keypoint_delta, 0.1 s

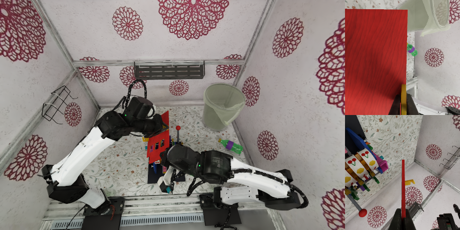R -38 542 245, -64 59 49, -70 -71 -5, 4. L -30 501 357, 65 66 38, 71 -70 1, 6. Camera 884, 0 76 65, 100 0 0

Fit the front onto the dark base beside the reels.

R499499499498496502504503502 L500500499497504499506496499
